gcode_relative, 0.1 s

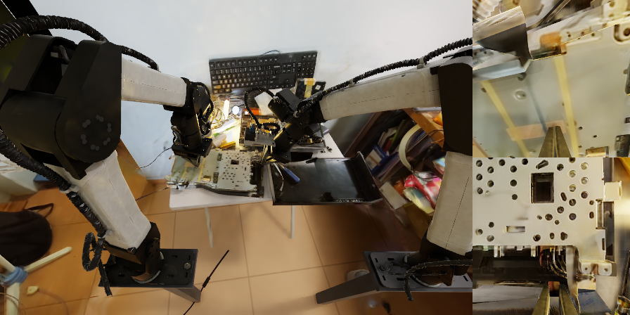R 303 20 43, 2 45 -89, 100 -8 -2, 9. L 285 235 52, 0 -1 -100, -26 -97 1, 1. Camera -99 106 525, 65 1 -76, 1 -100 0

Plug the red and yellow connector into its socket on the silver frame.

T1 G91 G1 X-0.3 Y0.0 Z-0.6 A0.0 B0.0 C0.0 S0.0
T2 G91 G1 X0.0 Y0.0 Z0.0 A0.0 B0.0 C0.0 S0.0
